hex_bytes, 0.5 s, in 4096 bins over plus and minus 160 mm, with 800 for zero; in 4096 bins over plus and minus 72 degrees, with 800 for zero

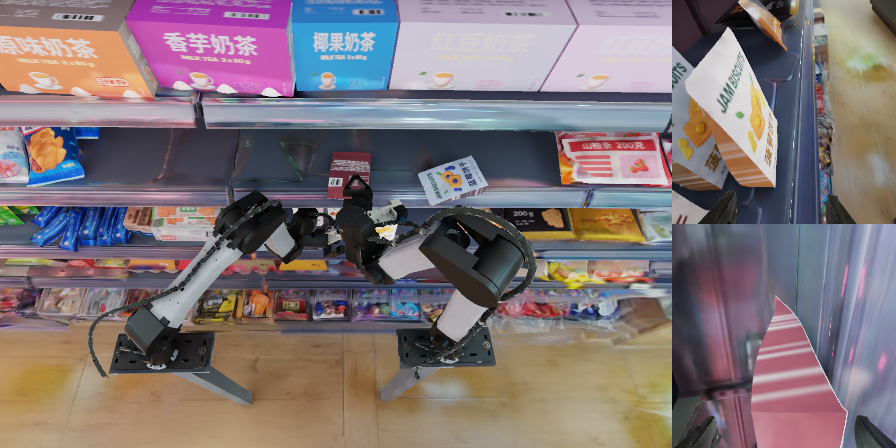R 60 760 522, -1 20 98, 1 98 -20, 77. L 73 1032 533, 93 33 14, 8 19 -98, 53. Camera 1111, 2 87 49, 100 -2 0

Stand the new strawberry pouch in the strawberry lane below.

85B8587D87EC8147FD7F38008008008008008006E2
